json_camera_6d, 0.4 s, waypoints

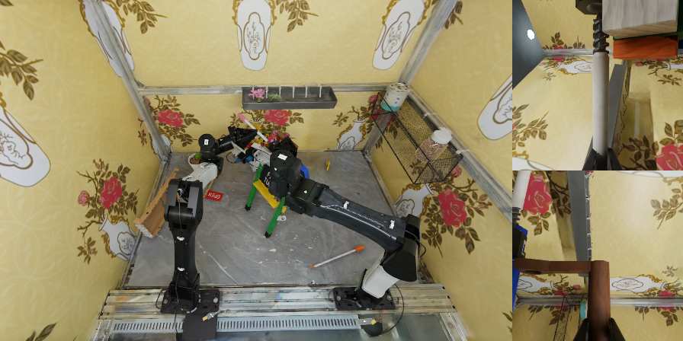R 98 -89 673, 20 -74 64, 1 -65 -76, 15. L -7 -148 828, 93 -36 -2, 22 52 83, 10. Camera 889, -1 -65 -76
{"right": {"position": [0.098, -0.089, 0.673], "rotation": [-0.980, -0.155, 0.128, 0.005, -0.655, -0.756], "gripper": 0.015}, "left": {"position": [-0.007, -0.148, 0.828], "rotation": [0.288, 0.775, -0.563, 0.221, 0.518, 0.826], "gripper": 0.010}}

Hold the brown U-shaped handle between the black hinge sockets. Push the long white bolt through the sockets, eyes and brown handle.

{"right": {"position": [0.092, -0.093, 0.670], "rotation": [-0.982, -0.133, 0.136, -0.014, -0.665, -0.747], "gripper": 0.000}, "left": {"position": [-0.007, -0.148, 0.828], "rotation": [0.289, 0.774, -0.563, 0.221, 0.518, 0.826], "gripper": 0.000}}
